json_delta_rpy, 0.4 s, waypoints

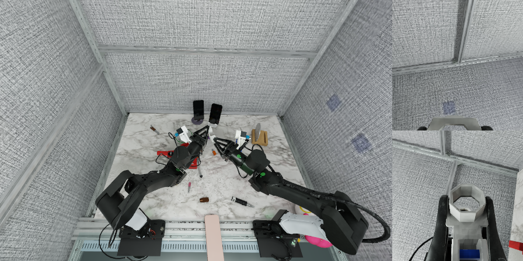R 298 -20 294, 65 75 9, 23 -9 -97, 39. L 355 19 302, 80 -55 22, -22 8 97, 41. Camera -100 82 882, 62 -2 -79, 0 -100 2

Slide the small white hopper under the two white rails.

{"right": {"position": {"x": -13.6, "y": -15.4, "z": -2.7}, "rotation": {"roll": -0.4, "pitch": 0.3, "yaw": -0.4}, "grip": 0.59}, "left": {"position": {"x": -2.4, "y": -2.9, "z": 0.0}, "rotation": {"roll": -0.1, "pitch": -0.1, "yaw": -1.0}, "grip": 0.00}}
